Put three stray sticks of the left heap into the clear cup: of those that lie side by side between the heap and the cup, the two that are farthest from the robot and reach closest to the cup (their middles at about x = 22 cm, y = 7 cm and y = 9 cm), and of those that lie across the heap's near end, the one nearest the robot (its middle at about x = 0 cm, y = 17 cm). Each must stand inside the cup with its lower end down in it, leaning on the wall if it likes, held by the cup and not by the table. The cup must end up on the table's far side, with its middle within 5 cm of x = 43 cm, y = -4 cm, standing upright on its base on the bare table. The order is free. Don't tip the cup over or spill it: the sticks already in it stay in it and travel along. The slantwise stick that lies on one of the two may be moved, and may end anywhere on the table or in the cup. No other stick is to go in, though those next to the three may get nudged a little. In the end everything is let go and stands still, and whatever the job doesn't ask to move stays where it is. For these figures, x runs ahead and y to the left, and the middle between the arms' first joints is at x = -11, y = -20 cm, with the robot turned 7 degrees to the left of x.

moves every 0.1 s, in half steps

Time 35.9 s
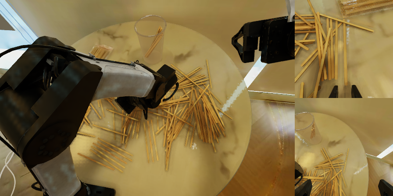C562 R549567321482565574598505519094 L461632324437565543559504581020

L489522516511500493500
L488526511507498495500
L488530505503498500500
L490524502
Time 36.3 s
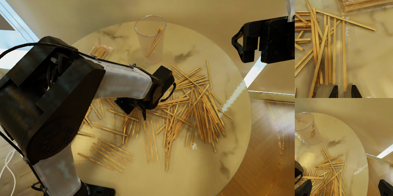C562 R549567321482565574598505519094 L459635326437564544559502581020

L492516501
L494516498
L494516498
L494516498
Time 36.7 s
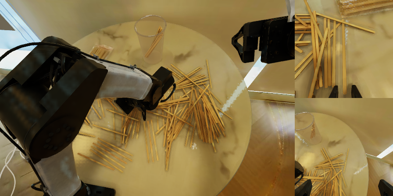C562 R549567321482565574598505519094 L459635326436562545559502581020

L497516497
L498516496497498495500
L498516493495498493500
L498514493494498495500
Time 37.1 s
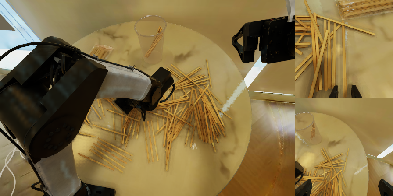C562 R549567321482565574598505519094 L458635326436561546559501581020

L499514492494498495500
L501514493494498495500
L499514492494498495500
L501514493494498495500
L501514493494498495485
L499514492494498495485
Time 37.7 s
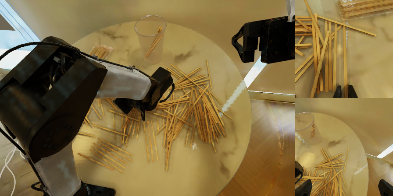C562 R549567321482565574598505519094 L458635326435561546558502581008

L504514493495500493494
L508514494495500493500
L508514494495500493500
L508514494495500493500
L510506479492496493500
L513498466491494495500
L524486460489498498500
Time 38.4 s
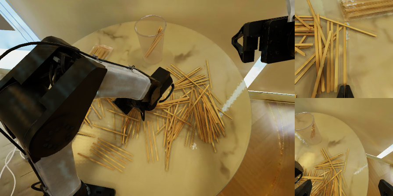C562 R549567321482565574598505519094 L457635325435561544557501582004

L530472452483502501500
L537442469484500491500
L535412490490494481500
L541376522502488464500
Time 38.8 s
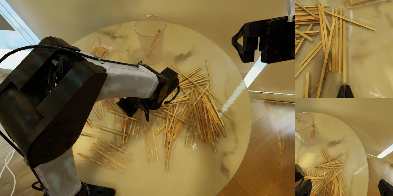C562 R549567321482565574598505519094 L463632321439570537557506582004

L547346540513484454500
L550328556520484446500
L553324558521484442500
L557324557521486436500
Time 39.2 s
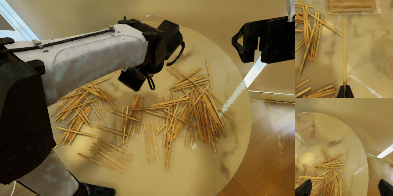C562 R549567321482565574598505519094 L474610333460583539547482586004

L559322551522488432500
L559322545521492429500
L561318539521494426500
L561326536517498425500
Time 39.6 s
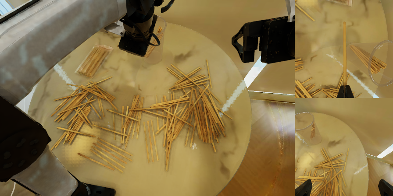C562 R549567321482565574598505519094 L484587343491588546532459586004

L562336532514500425500
L557372525506502431500
L557408523498504441500
L553444519490504450500
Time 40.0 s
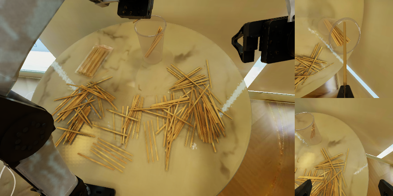C562 R549567321482565574598505519094 L492570350519585550517447583004

L548456518491504455500
L532464512493502468500
L519466508498500477500
L510464506503498487500
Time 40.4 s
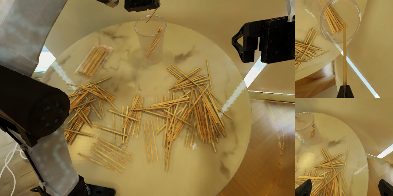C562 R549567321482565574598505519094 L498569354536583542509452587004

L505464504505496491500
L500464503507496495500
L499464502508496497500
L494466500510496498500
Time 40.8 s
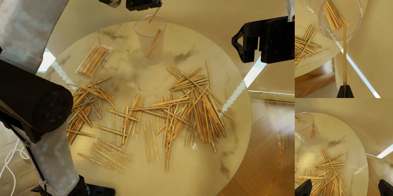C562 R549567321482565574598505519094 L499569354538583541508453588004

L494464500510496498500
L493466502510494501500
L494466500510494501500
L496470499508496499500
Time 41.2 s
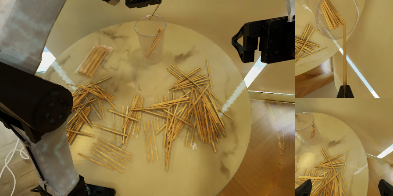C562 R549567321482565574598505519094 L499567355538582543507452587004

L497482497
L498484496
L498484496
L498484496
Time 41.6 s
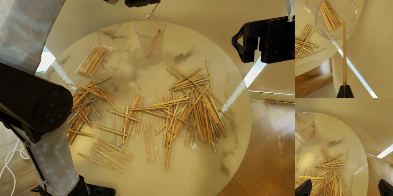C562 R549567321482565574598505519094 L499567355537582543506451587004

L498486496
L500490497
L501496498
hold
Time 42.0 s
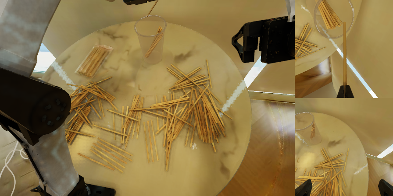C562 R549567321482565574598505519094 L498564354538581545506449586004

L500504500
L500504500
L500504500
L501504498
hold
L500504500
L500504500
L500504500
L502520501491500498500
L500536503483500496500
L497570519473496495500
L493600536466494494500
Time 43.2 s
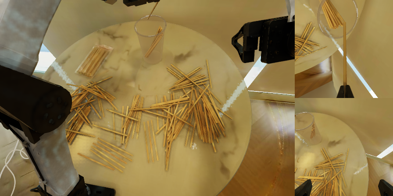C562 R549567321482565574598505519094 L498567355539582541504454588004

L491624553463490494500
L490634555461490496500
L494620547467492495500
L496604541474492493500
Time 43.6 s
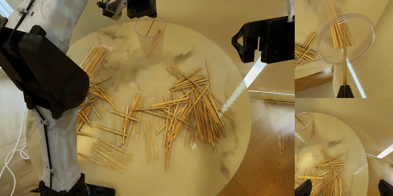C562 R549567321482565574598505519094 L496585363537588530499469595004

L498592533477494493500
L498586533480494493500
L500580531483494496500
L496576526484496497500
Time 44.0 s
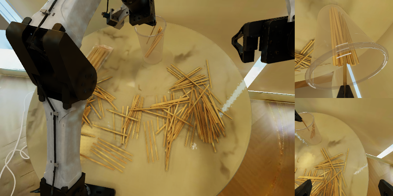C562 R549567321482565574598505519094 L495595367538590523495477597004

L498556517487496497500
L501536511491498498500
L501526508494498498509
L500524506494500498509
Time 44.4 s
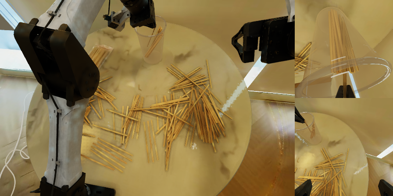C562 R549567321482565574598505519094 L495597368538590523494478597009

L500528503491500498506
L500528503491500498500
L500528503493500499500
L498522499494500500500
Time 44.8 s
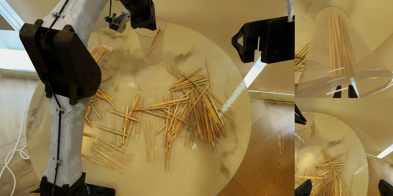C562 R549567321482565574598505519094 L495600369539590521494480598012

L498512496
L498506496
L498504499
L499496502
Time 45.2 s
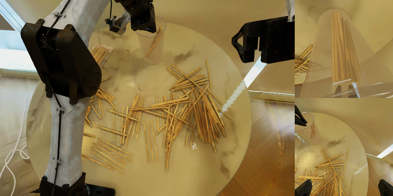C562 R549567321482565574598505519094 L495602368538590519494482598012

L499496502
L500496503
L502494501
L500492503
L500492503
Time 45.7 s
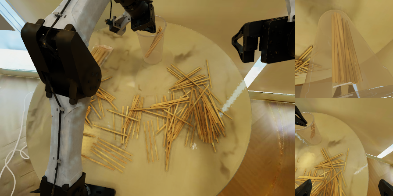C562 R549567321482565574598505519094 L495602368538590519494482598012

L502492501
L500494500
L500494500
L500494500
L500492500
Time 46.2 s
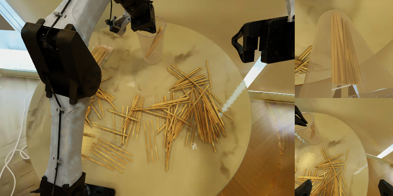C562 R549567321482565574598505519094 L495602369538590519494482598012

L500492500
L500492500
L497474503506500500500
L495456506510498498500
L485424503520502498500
L475404495527504502500
L458390472529506509500
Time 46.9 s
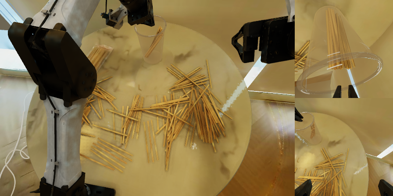C562 R549567321482565574598505519094 L493592368540588526494474596012

L447392457528508513500
L431414427520510520540
L419438407512510523540
L417460397507508522540
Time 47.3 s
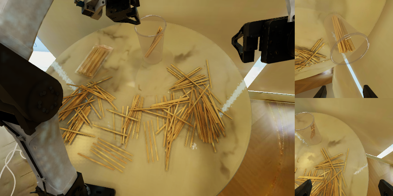C562 R549567321482565574598505519094 L483576355535587534499464593056

L424466398507506519540
L443478419505504515534
L460486445505502512514
L478500476502502510500
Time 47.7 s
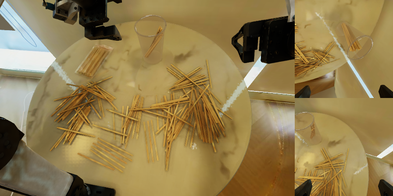C562 R549567321482565574598505519094 L475569342532587537502460592093

L487516494496502507500
L490520502498502506500
L493520502496502505500
L495518503496502505500
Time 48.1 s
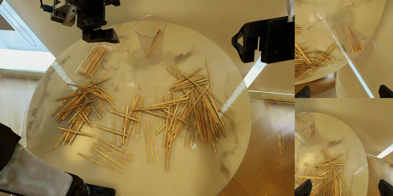C562 R549567321482565574598505519094 L473570340530588537503461592093

L496510505
L496508505
L496508505
L499508504
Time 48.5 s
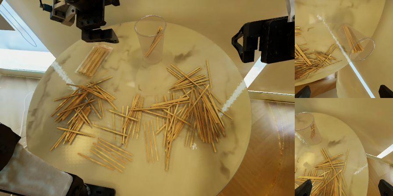C562 R549567321482565574598505519094 L473570341530588537504460592093

L500508503
L500508503
L500506503
hold
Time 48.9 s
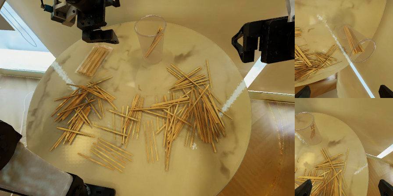C562 R549567321482565574598505519094 L473571341529588536504461592093

hold
hold
hold
hold
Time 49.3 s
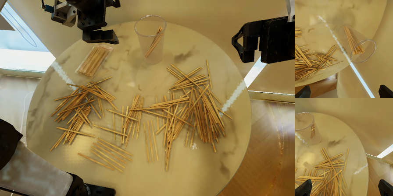C562 R549567321482565574598505519094 L473572341529589536504461592094

hold
hold
hold
hold
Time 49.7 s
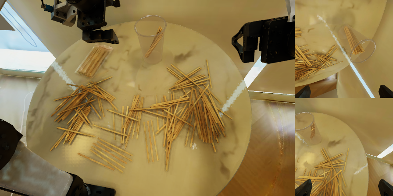C562 R549567321482565574598505519094 L473571341529589536504461592094

hold
hold
hold
hold
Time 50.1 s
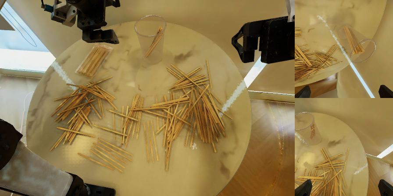C562 R549567321482565574598505519094 L473571341529589536504461592094

done
